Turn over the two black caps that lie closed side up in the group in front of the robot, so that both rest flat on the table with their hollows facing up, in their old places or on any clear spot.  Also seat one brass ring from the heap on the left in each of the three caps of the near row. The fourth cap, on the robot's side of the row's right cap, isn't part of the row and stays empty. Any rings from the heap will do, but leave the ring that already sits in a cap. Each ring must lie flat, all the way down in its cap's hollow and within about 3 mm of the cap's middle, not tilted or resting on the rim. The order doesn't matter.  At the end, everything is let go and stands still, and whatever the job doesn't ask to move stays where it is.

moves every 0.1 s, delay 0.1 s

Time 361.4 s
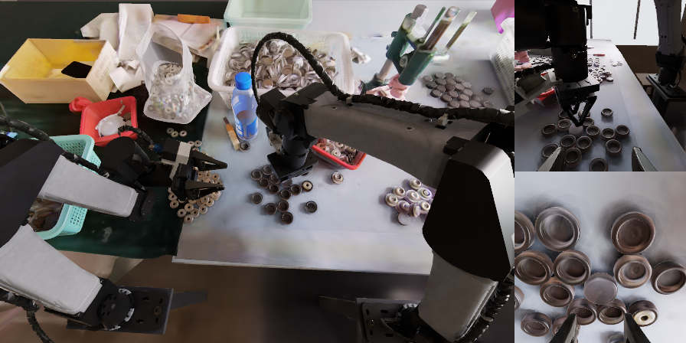C562 R517631313500600499592501540037 L479604303600500494494498400051

R500512500500507500500
R500515499500505500500
R501515499
R501515499
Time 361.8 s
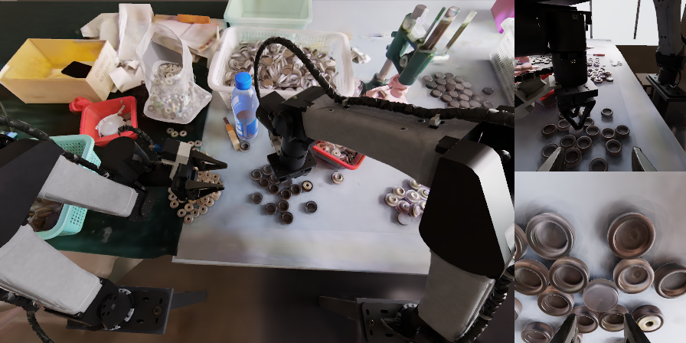C562 R517633313500600499594501534037 L479604303600500494494498400051

R500514499
R500513500
R500513500
R500513499
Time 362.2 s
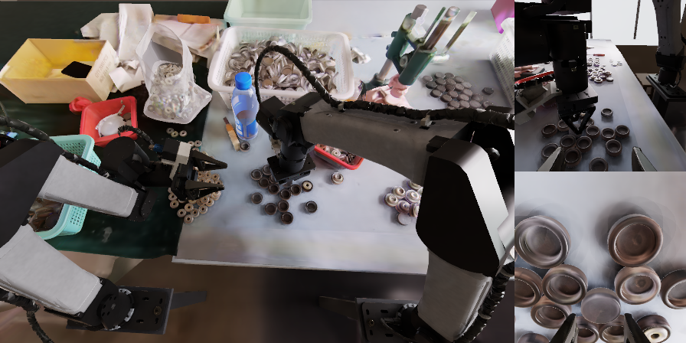C562 R517636313500600499594501534037 L479604303600500494494498400051

R501510499
R501508499
R501505499
R501505498
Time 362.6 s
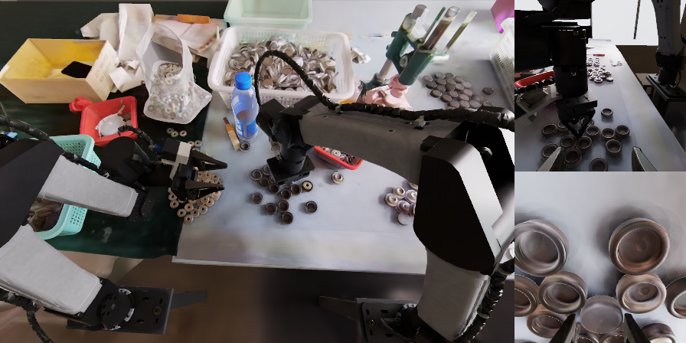C562 R517637313499600499594501534037 L479604303600500494494498400051

R501505498
R502505498
R501504499
hold
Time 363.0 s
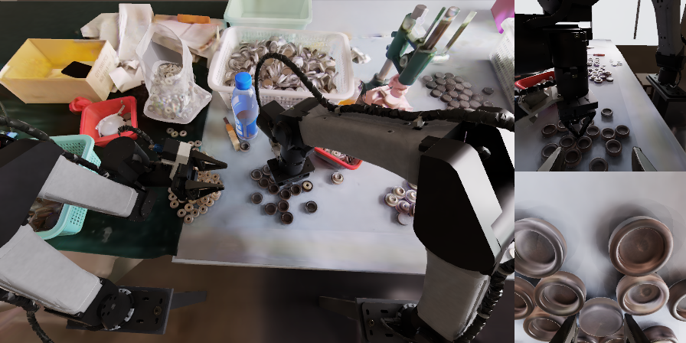C562 R517639312500600499594501534037 L479604303600500494494498400051

hold
hold
hold
hold
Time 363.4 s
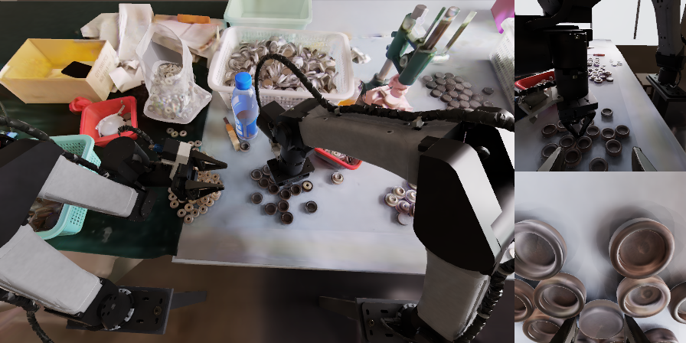C562 R517639313499600499594501534037 L479604303600500494494498400051

R501500499500500499486
R501500499500500499486
R501500499500500499493
R501500499500500500495
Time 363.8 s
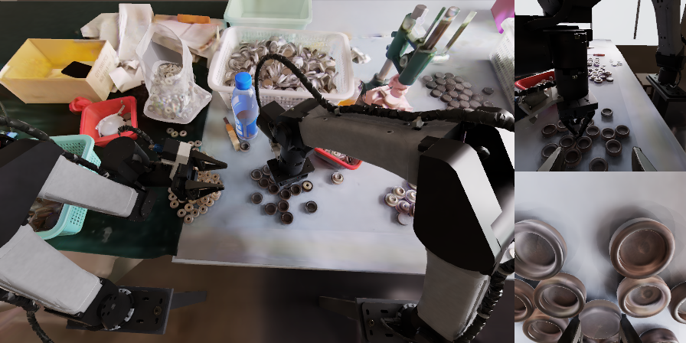C562 R517639313499600499594501534029 L479604303600500494494498400051

R500500499500500500495
R500500499500500500495
R500500499500500500505
hold
R500488499
R500476499
R499468499498501507500
R497460500498503515500
R493456501499505523500
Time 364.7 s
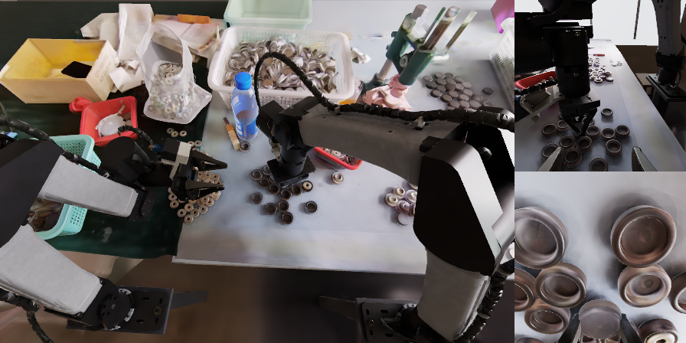C562 R516636311497600496594504533029 L479604303600500494494498400051

R492454501499505527500
R489458500499505528500
R484463499499504529500
R480466498499503529500
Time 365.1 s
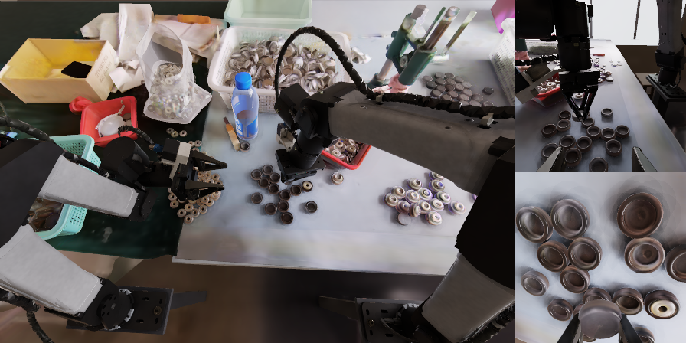C562 R515627309474596493593526526029 L479604303600500494494498400051

R478464498499504530500
R477463499500504531500
R476462500500505531500
R476463500500505532500
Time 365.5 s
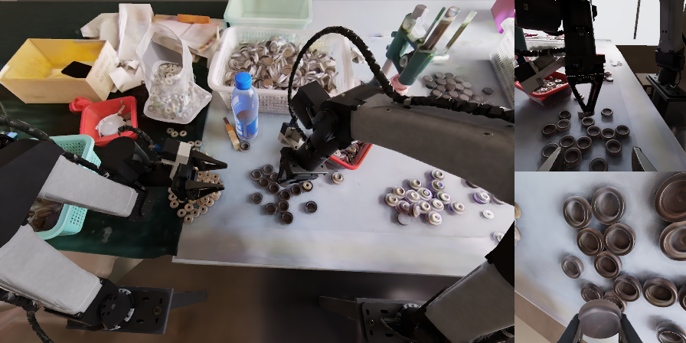C562 R511622305452587490585549519029 L479604303600500494494498400051

R475463500501506532500
R475464500501506532500
R475462501502506532500
R474461504502506533500
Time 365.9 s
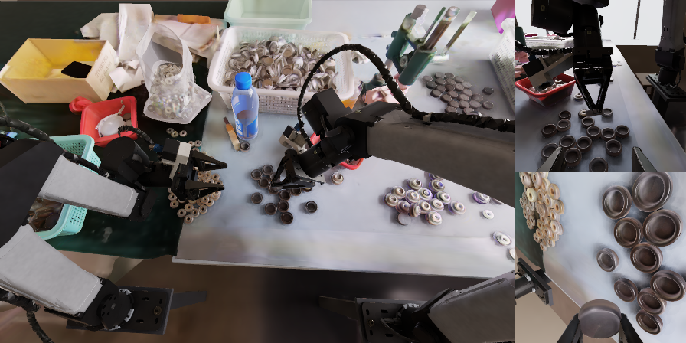C562 R505619301432572490572569510029 L479604303600500494494498400051

R476461505503506533500
R477462506503506534500
R478461507504506534500
R479459509505505534500
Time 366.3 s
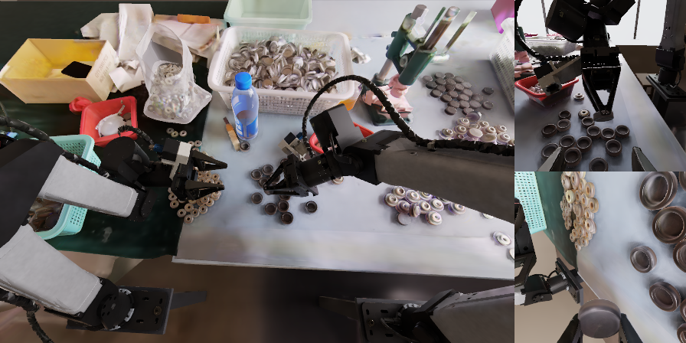C562 R500617298416553493553585500029 L479604303600500494494498400051

R480457510506505534500
R481456511507505535500
R483456510507505535500
R487460511507505534500 L514500500
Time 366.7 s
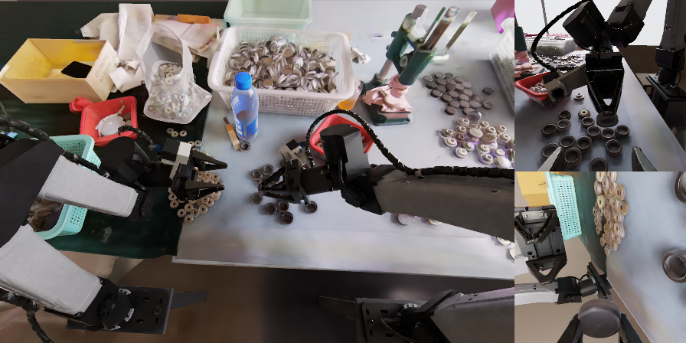C562 R496614298404530500530595492029 L479604303600500494494498400051

R489462510507504531500 L526500499
R492461508509503528500 L530499500
R494460506511501521500 L527499503
R496461505512500516500 L522499508501497500500
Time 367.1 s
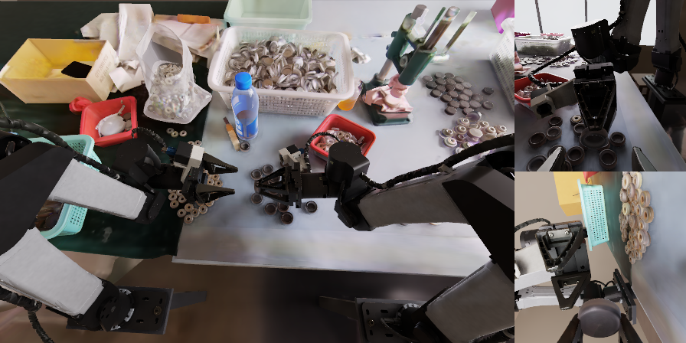C562 R493612300401510505509599488029 L487604301600500491491498400051

R498466504512500511500 L519499508501497500500
R499475503510500508500 L517499507
R499482502508500505500 L512499506
R499485502507499504500 L510499505
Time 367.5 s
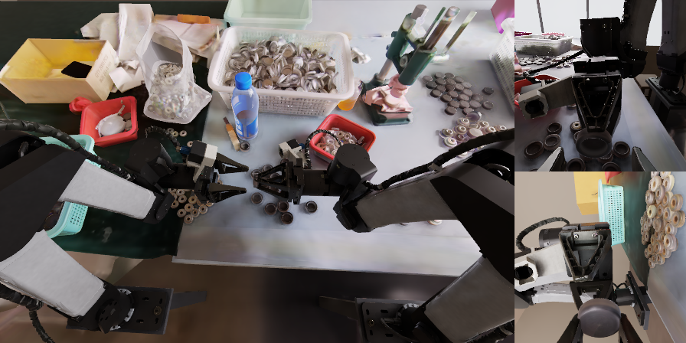C562 R493607300400503506503600493029 L492604301600501492492497400051

R499488502506499503500 L510499505
R499490502505500503500 L511498504
R499492503504500502500 L512498504
R499494503 L511498504
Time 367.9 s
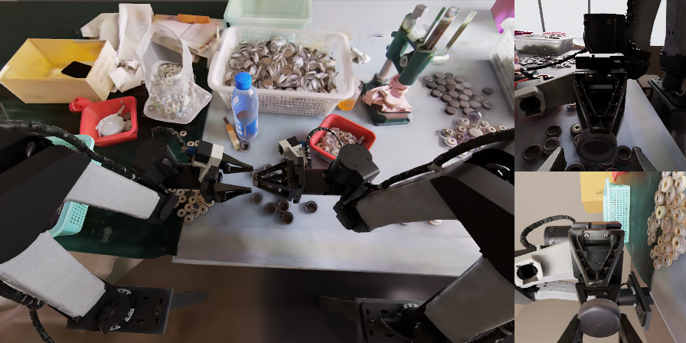C562 R493604300400500505500600497029 L494605301600501493493497400051

R500497503 L508498504
L505498504
L503498503
L503498503
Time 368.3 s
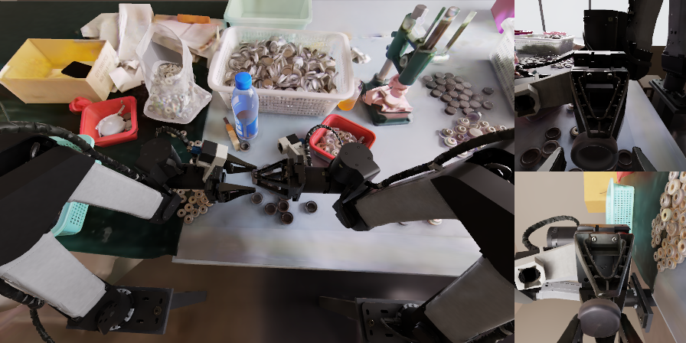C562 R493604301400500505500600498029 L496605302600501493493496400051

L503498503
L502498502
hold
hold
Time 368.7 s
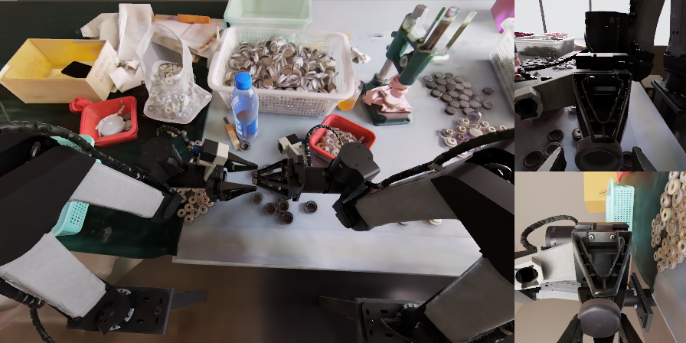C562 R493604301400500505500600498029 L496604302600501494494498400051

hold
L500499500500500500472
L499498499500500500472
L499498499500500500484
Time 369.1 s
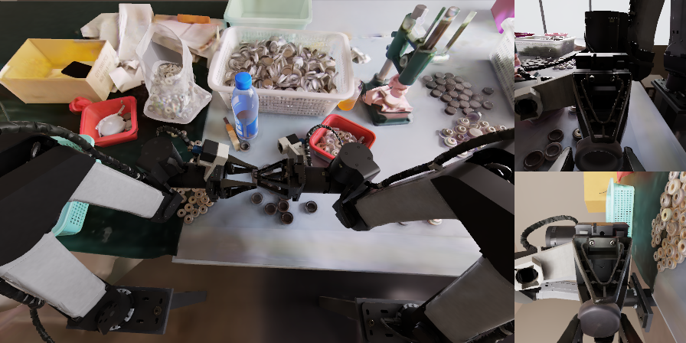C562 R493604301400500505500600498029 L496604302600501493493498400029

L499498500500500500494
L499498500500500500494
L499498500500500500494
R500500499500500500524 L499498499500500500504
R500500499500500500524 L499498500
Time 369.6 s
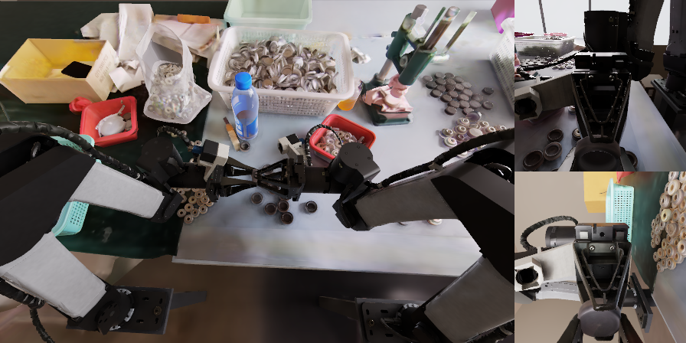C562 R493604301400500505500600498038 L496605302600501493493498400029

R500499500500500500514 L499497500
L499496500
L499496499
L500497499
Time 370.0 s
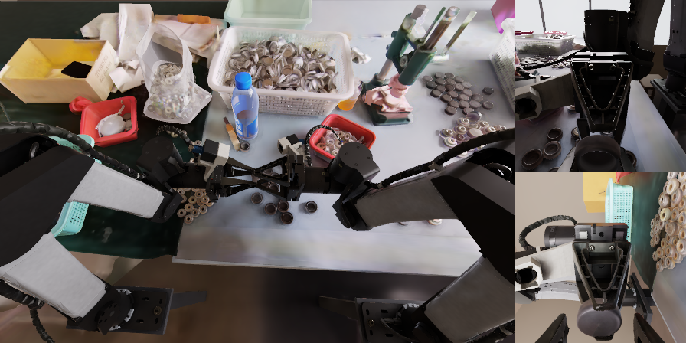C562 R493604301400500505500600498052 L496604302600501493493498400029

R506499500
R512499500
R526499498 L498503502498497506500
R538501497 L496507503495495511500
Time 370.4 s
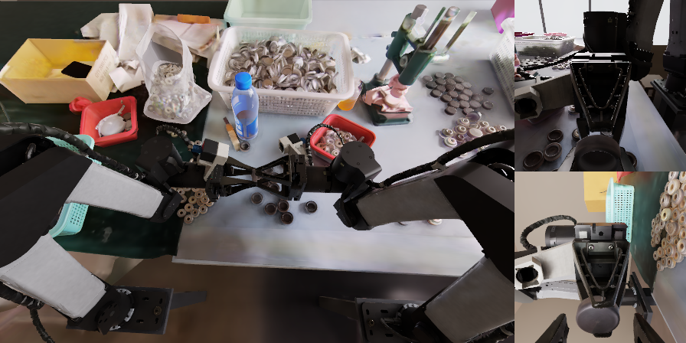C562 R495603301400500505500600498052 L496604302600502494494498400029

R538501495 L496509503494494513500
R538500494500498494500 L496517504491492517500
R539499492500497488500 L495526506488491520500
R533501492499497487500 L495524506489492518500
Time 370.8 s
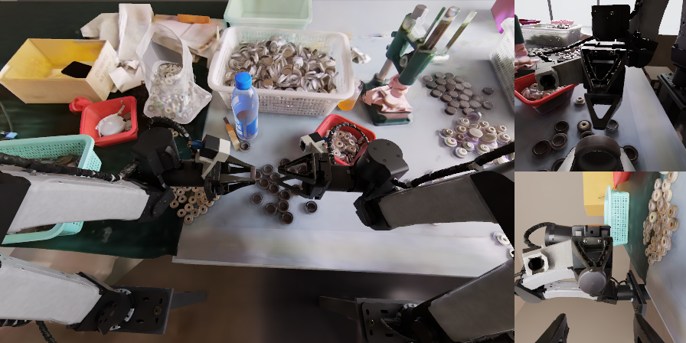C562 R508601302400503508504600501052 L495604303599514501502494400029

R535510491496497483500 L495523505489492519500
R537522490491497480500 L495525504488492521500
R533524488489497481500 L496521503490493518500
R542519485489497479500 L495519502490493519500
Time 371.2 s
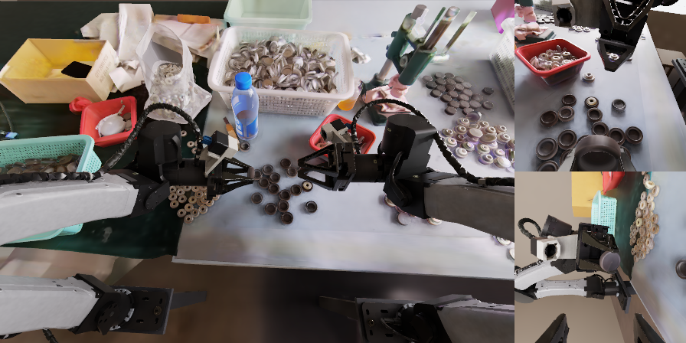C562 R518600304402517509518598504052 L493607305595531508512488401029

R547514482490497478500 L493520502489492520500
R542512480491497480500 L494517501490494517500
R546512477491497478500 L494516502491493518500
R547514475489497477500 L493517501490492520500
